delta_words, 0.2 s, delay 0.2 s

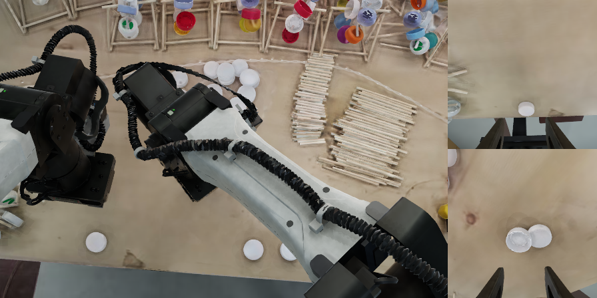R -48 640 172, -6 100 7, 62 9 -78, 43. L -201 620 133, -2 100 -10, 99 0 -14, 43. Camera 699, 0 95 31, 100 0 0

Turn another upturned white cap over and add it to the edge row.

R right 2 down 5 away 11 tipnear 1 ccw 1 tipright 1 open 1 L right 0 tipaway 0 open 1
